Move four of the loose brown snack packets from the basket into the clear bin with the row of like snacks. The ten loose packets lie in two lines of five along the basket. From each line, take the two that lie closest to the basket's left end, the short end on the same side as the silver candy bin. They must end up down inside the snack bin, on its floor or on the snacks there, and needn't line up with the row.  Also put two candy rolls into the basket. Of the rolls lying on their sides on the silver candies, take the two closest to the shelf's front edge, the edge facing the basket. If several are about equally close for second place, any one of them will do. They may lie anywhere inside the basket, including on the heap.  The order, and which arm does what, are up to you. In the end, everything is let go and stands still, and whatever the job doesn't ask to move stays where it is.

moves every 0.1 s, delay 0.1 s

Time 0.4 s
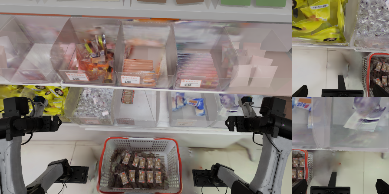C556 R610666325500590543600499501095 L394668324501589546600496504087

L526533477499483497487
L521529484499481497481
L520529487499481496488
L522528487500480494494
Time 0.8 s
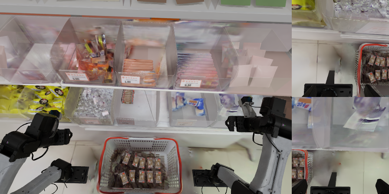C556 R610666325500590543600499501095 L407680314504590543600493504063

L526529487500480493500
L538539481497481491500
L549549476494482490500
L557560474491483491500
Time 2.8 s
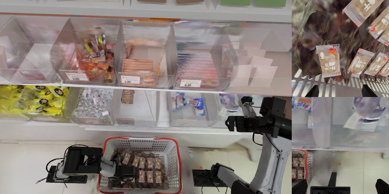C556 R610666325500590543600499501095 L471769281514599500591487539060

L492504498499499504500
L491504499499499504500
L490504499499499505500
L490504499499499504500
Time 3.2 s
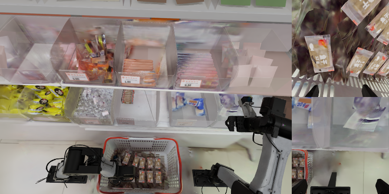C556 R610666325500590543600499501095 L472769280514599500591487539060

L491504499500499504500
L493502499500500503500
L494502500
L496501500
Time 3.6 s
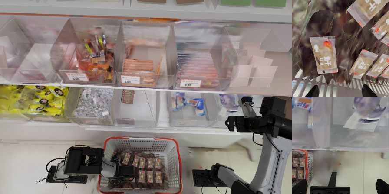C556 R610666325500590543600499501095 L470770280512599500591489540060

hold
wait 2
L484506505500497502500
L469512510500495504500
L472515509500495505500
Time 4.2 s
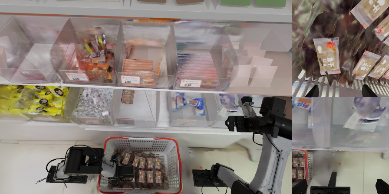C556 R610666325500590543600499501095 L467771280510600500591491540060

L486515508500496504500
L504515504500498501500
L510516503500499500500
L510515503500499500500
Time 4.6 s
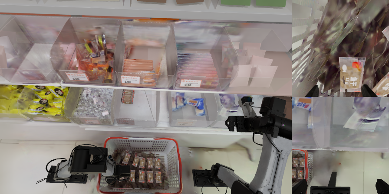C556 R610666325500590543600499501095 L459777282501600500590499543060

L508512503
L507509503500499500500
L507507503
L506507503
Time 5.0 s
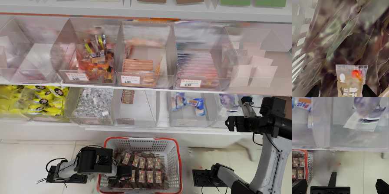C556 R610666325500590543600499501095 L460781282499600499590501543060

L504507503500499500500
L503508503
L502510503500499501500
L501510502
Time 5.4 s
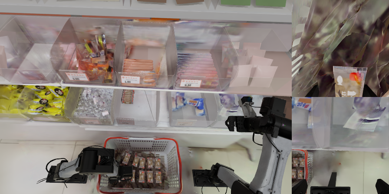C556 R610666325500590543600499501095 L461782282498600499590502543060

L500511502
L500511502500499500464
L500511502500499500464
L493510500499499502481
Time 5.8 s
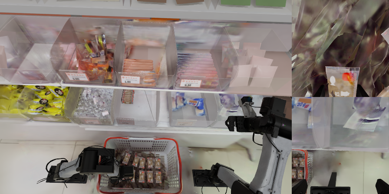C556 R610666325500590543600499501095 L464782283500600501590499543037

L487510497498500504495
L487510497498500504495
L487510497498500504495
L492502497498500501505
L497493496498500499500
L497485496499500497500
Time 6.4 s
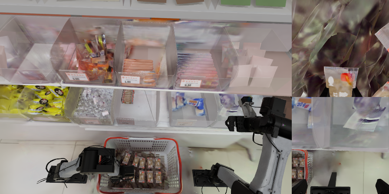C556 R610666325500590543600499501095 L464782283501600502590498544030

L500476496499500494500
L503473498499500493500
L510473500500500491500
L512481500500500493500
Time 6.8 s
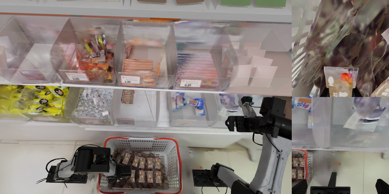C556 R610666325500590543600499501095 L461777282503600500590497544030

L507488500500500495500
L506493500500500497500
L505494500
L507493500500500497500
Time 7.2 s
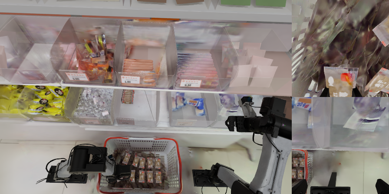C556 R610666325500590543600499501095 L462775282505600500590495544030

L507494500500500497500
L506494500
L504496500
L502498500
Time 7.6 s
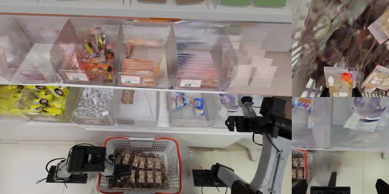C556 R610666325500590543600499501095 L463774283507600501590493544030

hold
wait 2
L491485504503504505500
L482470508506508510500
L487445519513517513500
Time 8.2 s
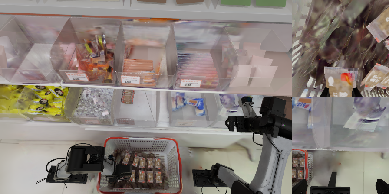C556 R610666325500590543600499501095 L463771283506600501590494543030

L493430529520526515500
L500420535525532516500
L501416537528535518500
L497416538530535522500
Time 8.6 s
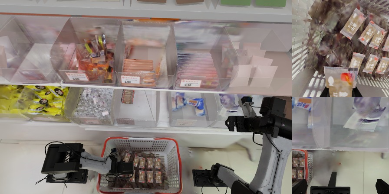C556 R610666325500590543600499501095 L467749289505599516597492523030

L496416540531535525500
L498414542531534527500
L500412543530533528500
L502410543530532529500
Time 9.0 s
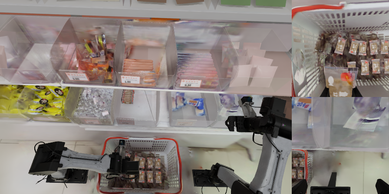C556 R610666325500590543600499501095 L472723298500591540600504491030

L503409543529531530500
L504409546529529532500
L507411548528527534500
L508424549526523533500
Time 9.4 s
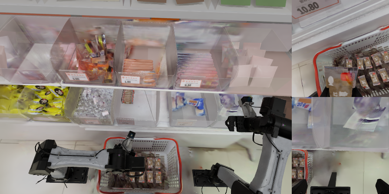C556 R610666325500590543600499501095 L478694308500579562591525467030

L508436551523518531500
L508453544518512524500
L511464537514507516500
L508480524510505511500
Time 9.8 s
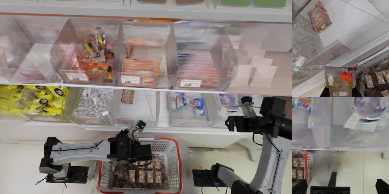C556 R610666325500590543600499501095 L483675320497566575579548461030

L504490516508503508500
L502496510506502507500
L503497509505501505500
L503498509505500504500
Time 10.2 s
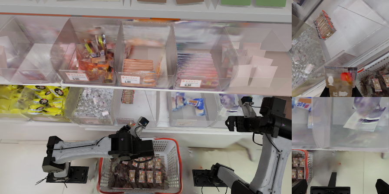C556 R610666325500590543600499501095 L484672323497563577574553460030

L504498509505500503500
L504498508505500502500
L503498505503500500500
L502497503
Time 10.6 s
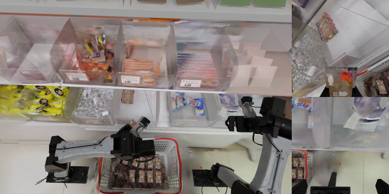C556 R610666325500590543600499501095 L484672325494561579572557461030

L502498502
L502498501
hold
hold
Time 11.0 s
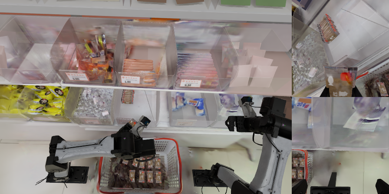C556 R610666325500590543600499501095 L485671325495560580572557462030

hold
hold
hold
L500491512502503508500
L501481526505506516500
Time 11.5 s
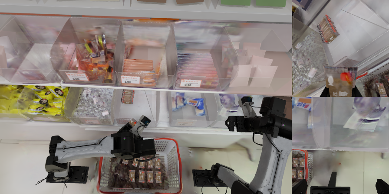C556 R610666325500590543600499501095 L485671325495559580573557462030

L504479546507507522500
L504485559507506528500
L506502561506504528500
L510514557505502524500
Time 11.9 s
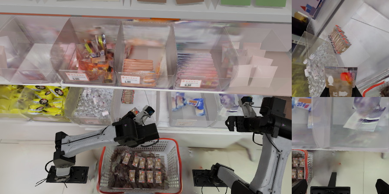C556 R610666325500590543600499501095 L486664340489553584562570464030

L511517552505501517500
L514512551507499508500
L513504551509497498500
L513499552511495490500
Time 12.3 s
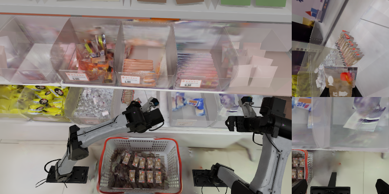C556 R610666325500590543600499501095 L489670357479547586549581468030

L513502543512495485500
L514505534512495482500
L515514522511496481500
L515518514510497480500
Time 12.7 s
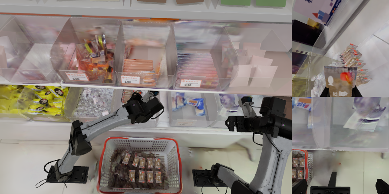C556 R610666325500590543600499501095 L490671371478540589560577480030

L514522512508498478500
L513518512507498475500
L513513519504500472500
L514511524501503471500
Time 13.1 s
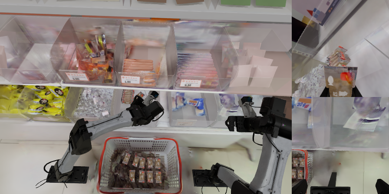C556 R610666325500590543600499501095 L493683374480539590568571484030

L516510531497505470500
L518509535495507471500
L524508538495510470500
L530512540494512470500
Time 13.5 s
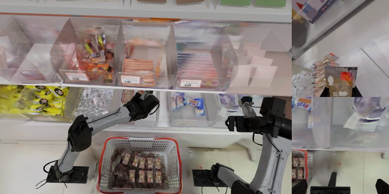C556 R610666325500590543600499501095 L493688384489545589582555482030

L530515533496511475500
L527518526497509481500
L523514512498507487516
L521507505499506490516
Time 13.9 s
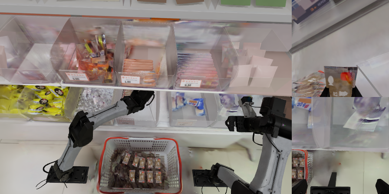C556 R610666325500590543600499501095 L495693395501550587589539476032

L518500502500505491511
L516498501501504492500
L518491505504504489500
L522483508507504486500
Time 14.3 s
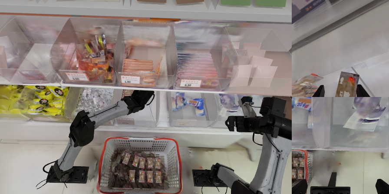C556 R610666325500590543600499501095 L497694395505550586590536474045

L519486507506503488500
L514490505504502491500
L511495502502502494500
L510499501501502495500
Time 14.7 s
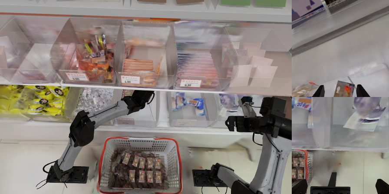C556 R610666325500590543600499501095 L500690397509545589592530475045

L509501500500502496500
L509501500500502496500
L508502500500502497500
L506501500
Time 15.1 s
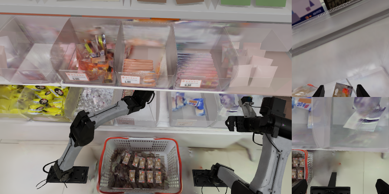C556 R610666325500590543600499501095 L501690397511544589593528475045

L504501499
L502500499
hold
hold
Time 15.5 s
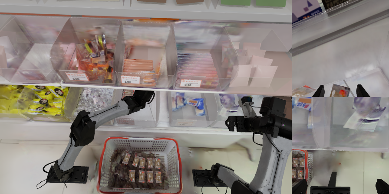C556 R610666325500590543600499501095 L502690397512544589593527474045

hold
L495488497502501499500
L491475494504501498500
L477477489505499503500
L464476485506498507500
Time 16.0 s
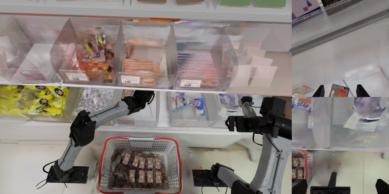C556 R610666325500590543600499501095 L502691397513544589593527473045

L467467474509498513515
L475461466512498517515
L487466464513500520522
L496475461511502523515
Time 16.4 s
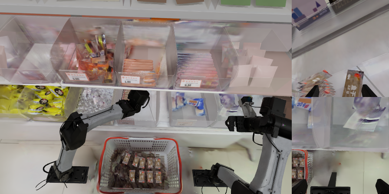C556 R610666325500590543600499501095 L494687390508541591589539475063

L497474465511503526522
L492468470511503528515
L485461479511504531508
L480456485511504532500
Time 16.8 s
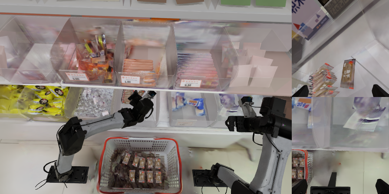C556 R610666325500590543600499501095 L497684379506535594575561473088

L476457484509504533500
L473462479506504533500
L476466468503502525500
L480468459500501516500
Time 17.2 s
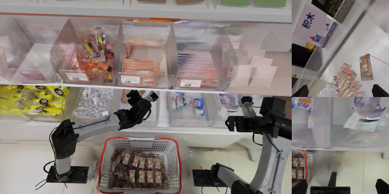C556 R610666325500590543600499501095 L494674375503528596554581475088

L483474459499499510500
L483481463498498507500
L481484468498496505500
L481483469498496503500
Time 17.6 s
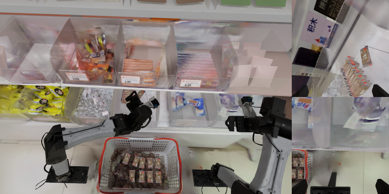C556 R610666325500590543600499501095 L493669363504529595545585472088

L481479465498496502500
L482476458498497501500
L500500500500500500500
L500500500500500500500
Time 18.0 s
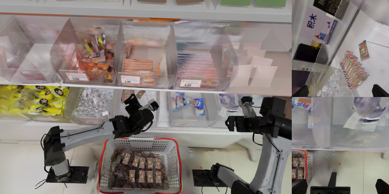C556 R610666325500590543600499501095 L492668358501531595545584472089

L501504506
L496506505
L495506503499500503500
L495507502499500504500
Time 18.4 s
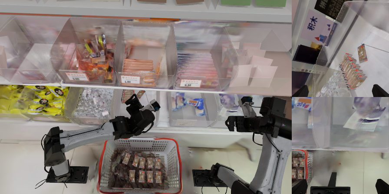C556 R610666325500590543600499501095 L494666358504530595548583472089

L495506501499499504500
L496504501
L497502500
L497501500
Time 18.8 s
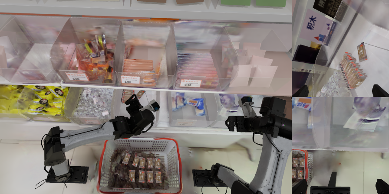C556 R610666325500590543600499501095 L494668358503531595546584471089

L496499500500500502460
L496496500500500501460
L495493499500500501476
L494489497
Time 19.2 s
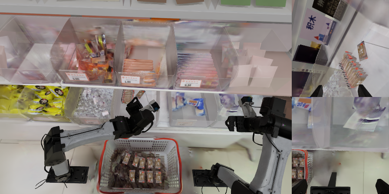C556 R610666325500590543600499501095 L493668359503531595544585471049

L489489484498499503500
L484487472495498506500
L482485457493498507500
L482481447492498505500
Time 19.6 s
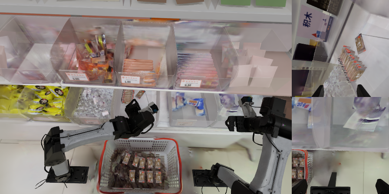C556 R610666325500590543600499501095 L491670356499536593537587467047

L481487442491498505500
L478494443489497505500
L477512440486497507500
L479530437482497510500
